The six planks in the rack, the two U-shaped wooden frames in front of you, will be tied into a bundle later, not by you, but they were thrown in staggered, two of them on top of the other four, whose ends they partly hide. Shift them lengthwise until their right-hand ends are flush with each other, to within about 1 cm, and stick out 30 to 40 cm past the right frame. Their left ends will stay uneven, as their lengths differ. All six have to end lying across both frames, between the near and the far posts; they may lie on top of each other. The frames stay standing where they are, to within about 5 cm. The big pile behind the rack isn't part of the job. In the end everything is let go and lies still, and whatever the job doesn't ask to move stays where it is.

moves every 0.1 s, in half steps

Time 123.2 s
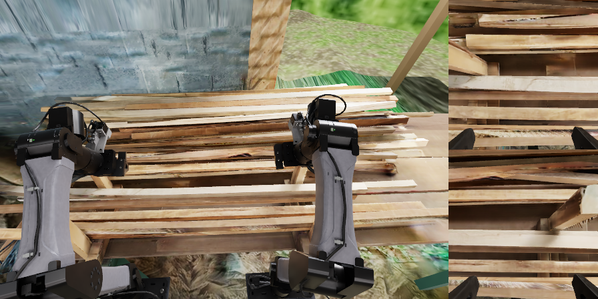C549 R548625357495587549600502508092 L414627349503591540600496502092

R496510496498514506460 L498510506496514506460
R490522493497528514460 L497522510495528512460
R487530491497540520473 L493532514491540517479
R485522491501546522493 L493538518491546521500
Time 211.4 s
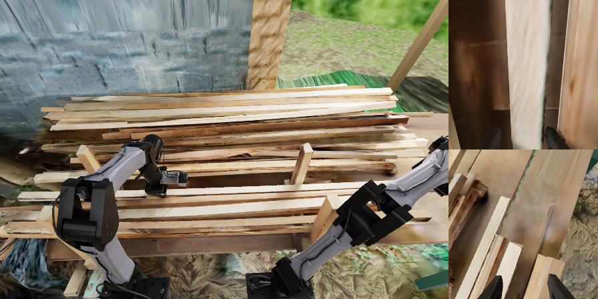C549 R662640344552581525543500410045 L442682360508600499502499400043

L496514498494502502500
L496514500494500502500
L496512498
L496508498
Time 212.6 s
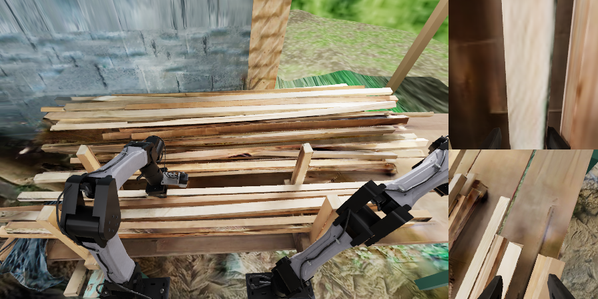C549 R662640344552581525543500410045 L442684359508600496502496400043

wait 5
L500500500500502500492
L500500500500502500492
L500500500500502500484
L500500500500502500484
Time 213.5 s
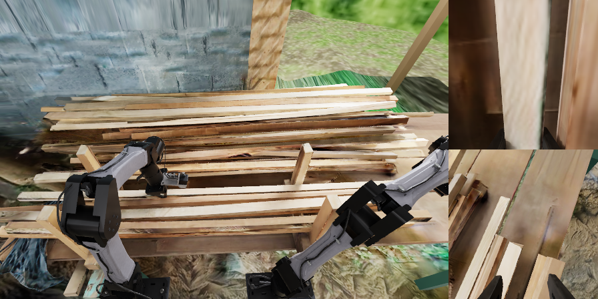C549 R662640344552581525543500410045 L442685359507600495502494400030

L500500504502502500484
L500500506502500500484
L500500506502500500492
L500500506502500500492
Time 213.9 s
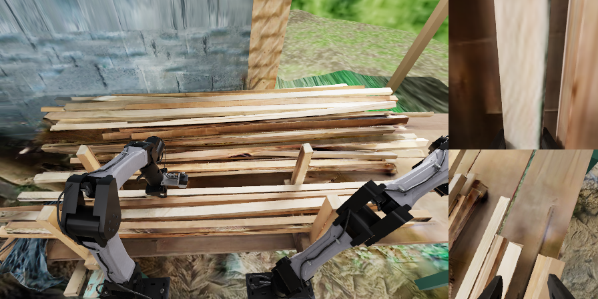C549 R662640344552581525543500410045 L442685359507600495502494400030

L484496505502502500492
L468494502
L452492501
L436492500502506500490
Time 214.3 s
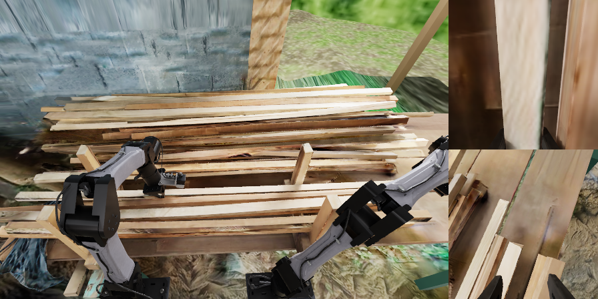C549 R662640344552581525543500410045 L439684358508600494502494400030

L430492500504506500490
L430494500504508500490
L432494500504508502490
L432494500504508502490
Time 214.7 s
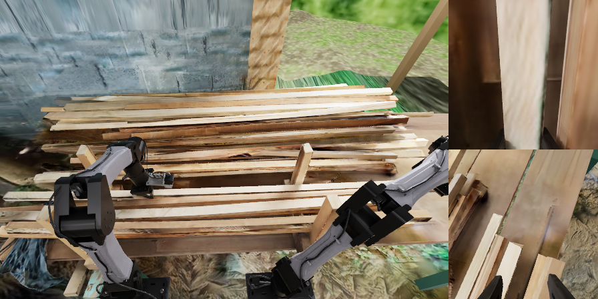C549 R662640344552581525543500410045 L428684358508599494503494400030

L432496500502508502490
L436496500502508502490
L450496501502508502490
L458496501502508502490
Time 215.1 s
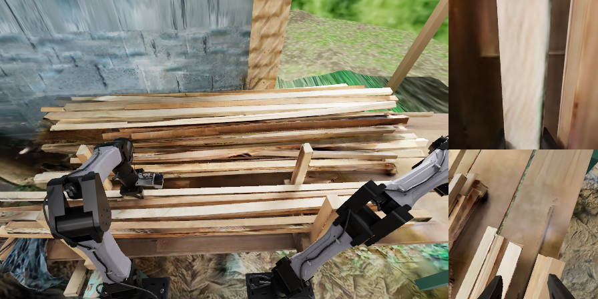C549 R662640344552581525543500410045 L420684358509599495503495400030

L464496502502508502490
L464496502502508502490
L466496502502508502490
L468496502502508502490
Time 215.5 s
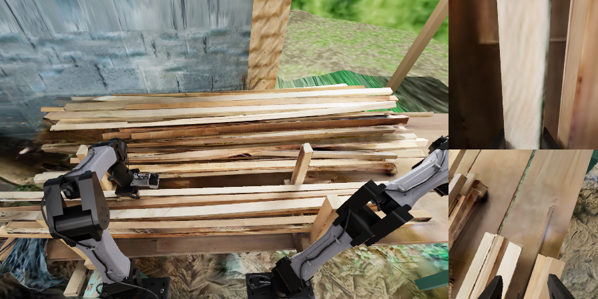C549 R662640344552581525543500410045 L416684358509599495503494400030

L474496502502508502490
L482496503502508504490
L486496503502508504490
L494498502502506504490
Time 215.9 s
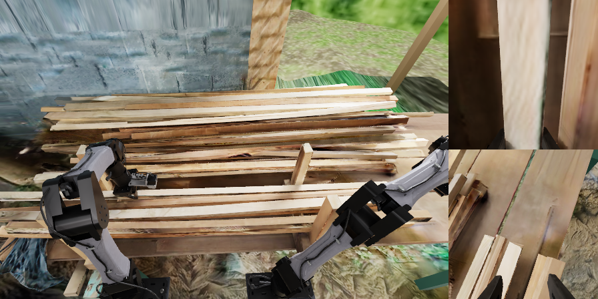C549 R662640344552581525543500410045 L415684358509599495502494400030

L500502504502506502490
L500502504502506502490
hold
L496502502
L496502502
L496502502
L496502502
L498502502
L498502502
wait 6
L506500502
L512498501
L518496501
L520496501
L520496501
L520496501
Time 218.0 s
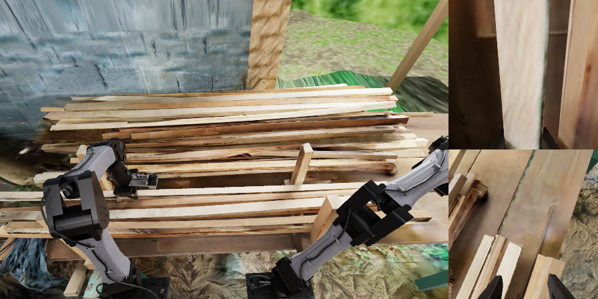C549 R662640344552581525543500410045 L415684358507600494501494400030

L516500501
L510502501
L512502499
L512502499
L512502499
L512502499
L512502499
L512502499
L512502499
L512502499
L512502499
L512502499
L512502499
L512502499
L512502499
L518500501
L524498501
L530496500
L530496500
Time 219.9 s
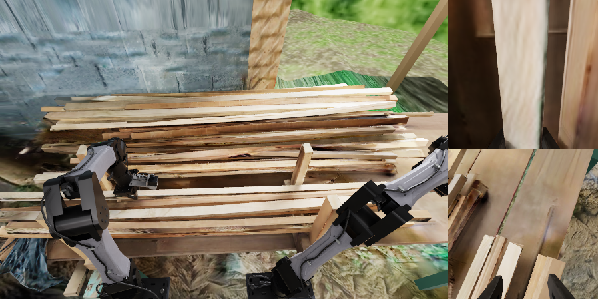C549 R662640344552581525543500410045 L415684358506600494501494400030

L530496500
L528496500
L520498501502498494490
L516500499502498494490
L512502499502498494490
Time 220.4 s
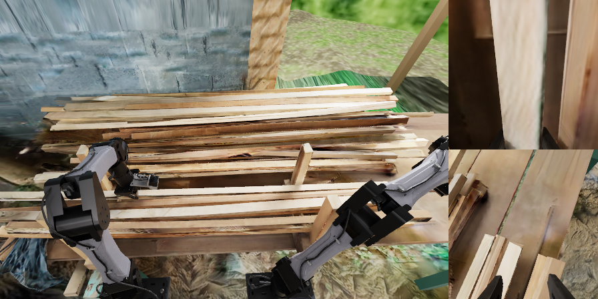C549 R662640344552581525543500410045 L415684358505600494500494400030

L512502499502498494490
L512502499500498494490
L512502499500498494490
L512502499500498494490
L512500499500498494490
L512500499500498494490
L512502499500498494490
L512502499500498494490
L512502499500498494490
L512502499500498494490
L512502499500498494490
L512500499500498494490
L512500499500498494490
L518500501500498494490
L524498501500498494490
L528496500500498494490
L524500501500498494490
L520502501500498494490
L518502501500498494490
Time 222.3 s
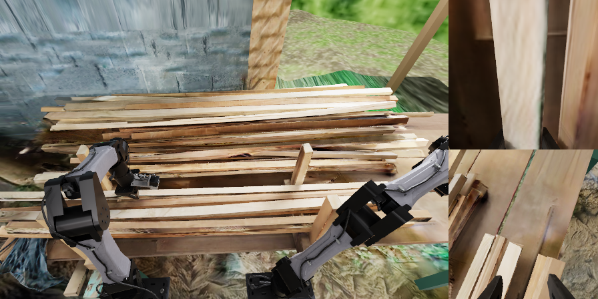C549 R662640344552581525543500410045 L415684358505600494500494400030

L518500501500498494490
L518500501500498494490
L518500499500498494490
L518502499500498494490
L518500501500498494490
L518502501500498494490
L518502499500498494490
L518502499500498494490
L518500501500498494490
L518500501500498494490
L518500501500498494490
L518502501500498494490
L518502499500498494514
L518500499500498494512
L516498501500498494509
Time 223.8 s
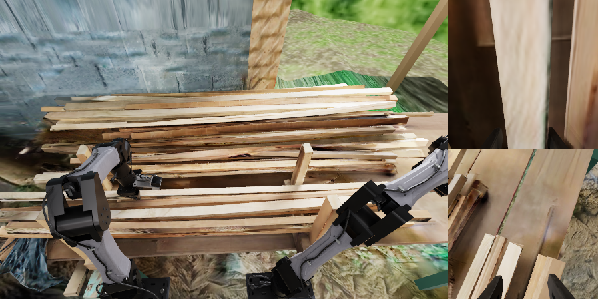C549 R662640344552581525543500410045 L417685359505600496497496400041

L506492496498492494500
L502492492496490494500
L502492492496490494500
L502460494508490498500
L502426494522492499500
L502394496534492502500
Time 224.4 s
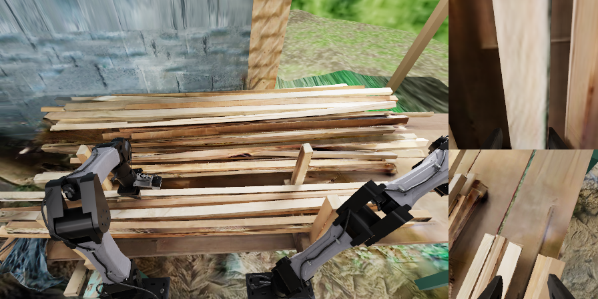C549 R662640344552581525543500410045 L418682359505600501496501400041

L500370496542492503500
L498366492542490503500
L495376484540488504500
L490384471536484504500
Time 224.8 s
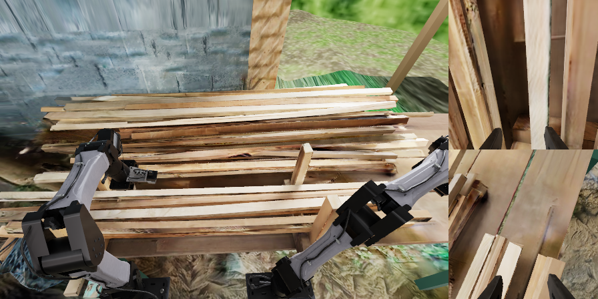C549 R662640344552581525543500410045 L418664359501597524495524403041

L485384459538482502500
L484418463526482500500
L488454471512484497500
L495484480500488494500
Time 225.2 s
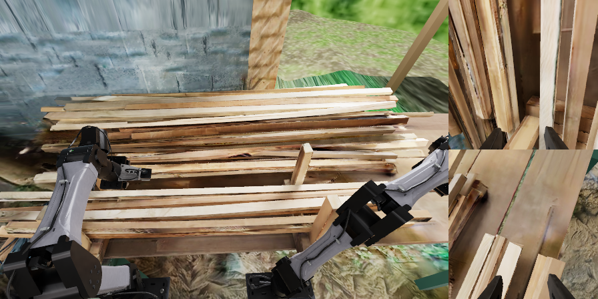C549 R662640344552581525543500410045 L416653356497592539497539408041

L497496482496488492500
L497494482496488492500
L497494482496488492500
L497494482496488492500
L497494482496488492500
L497494482496488492500
L497494486498490494500
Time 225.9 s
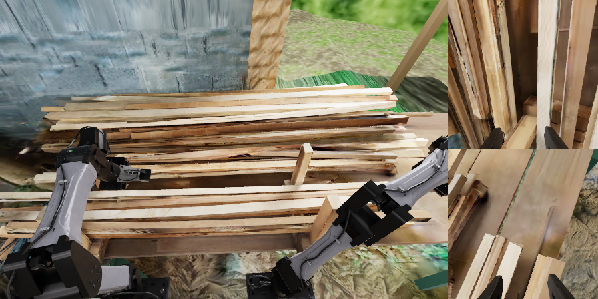C549 R662640344552581525543500410045 L416653355497593537499537407041

L499492490500492496500
L500490496502494498500
L500488498502494498500
L500488498
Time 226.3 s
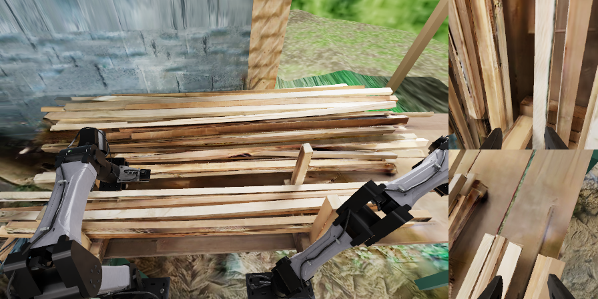C549 R662640344552581525543500410045 L416654354498593536500536407041

L500488498
L500488500
L500488502
L500488502
L500488502
L500488502
L500488502
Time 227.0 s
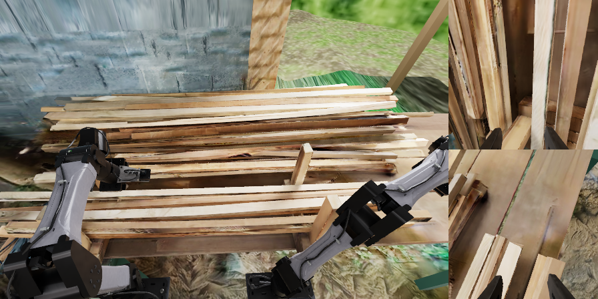C549 R662640344552581525543500410045 L416654354498594535501535406041

L500488502
L500488502
L498488502
L500488502
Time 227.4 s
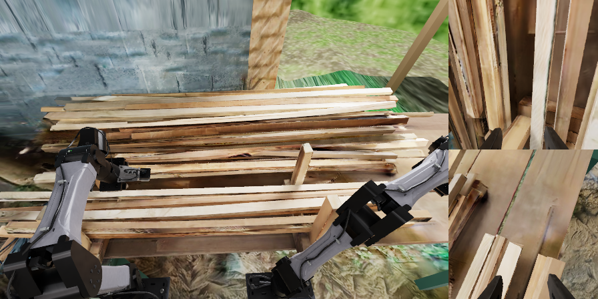C549 R662640344552581525543500410045 L416653354498593536503536407041

L500490500
L500492500
L500492500
L500492500
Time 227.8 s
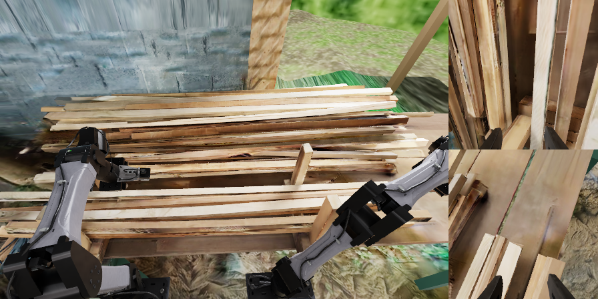C549 R662640344552581525543500410045 L416653354498593536503536407041

L500494500
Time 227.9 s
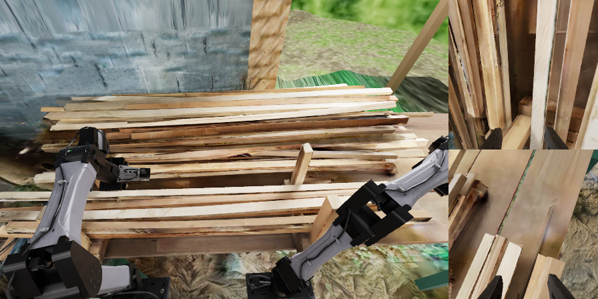C549 R662640344552581525543500410045 L416653354498593536503536407041

done
